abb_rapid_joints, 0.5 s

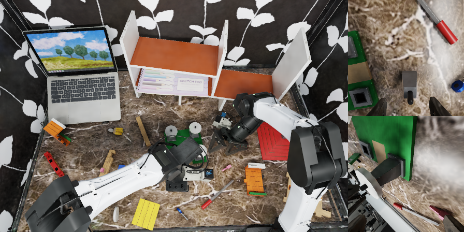R joints 11 117 82 -74 -38 -9, 286 -142 73, -36 55 -75, 10 -78 -62, 96. L joints -55 100 68 -46 9 40, 187 0 75, -1 -27 -96, -100 8 -2, 53. Camera 22 40 818, 49 -2 -87, -3 -100 1
T_ROB_R: MoveAbsJ [11.1,117.2,82.5,-73.5,-38.1,-8.7], vmax, fine, tool0;
T_ROB_R: g_MoveTo 96.2;
T_ROB_L: MoveAbsJ [-54.8,100.2,67.8,-45.7,8.6,39.7], vmax, fine, tool0;
T_ROB_L: g_MoveTo 53.4;

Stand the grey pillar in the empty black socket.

T_ROB_R: MoveAbsJ [11.0,117.6,82.2,-74.4,-38.3,-8.9], vmax, fine, tool0;
T_ROB_L: MoveAbsJ [-54.7,100.6,66.4,-44.7,9.0,40.1], vmax, fine, tool0;
T_ROB_L: g_MoveTo 52.3;
